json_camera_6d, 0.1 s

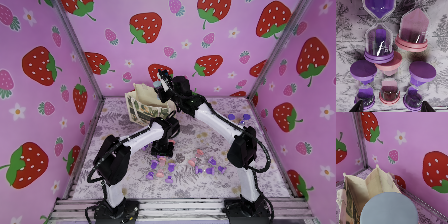R -47 -123 809, -64 -39 66, 74 -53 40, 35. L -26 233 821, 0 73 69, 99 9 -10, 61. Camera 880, 0 -64 -77
{"right": {"position": [-0.047, -0.123, 0.809], "rotation": [-0.192, -0.750, -0.633, 0.744, -0.532, 0.404], "gripper": 0.035}, "left": {"position": [-0.026, 0.233, 0.821], "rotation": [0.130, -0.683, 0.719, 0.992, 0.087, -0.096], "gripper": 0.061}}

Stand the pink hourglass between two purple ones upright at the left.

{"right": {"position": [-0.047, -0.151, 0.777], "rotation": [-0.066, -0.694, -0.717, 0.763, -0.498, 0.413], "gripper": 0.000}, "left": {"position": [-0.034, 0.246, 0.820], "rotation": [0.106, -0.641, 0.760, 0.994, 0.086, -0.067], "gripper": 0.062}}
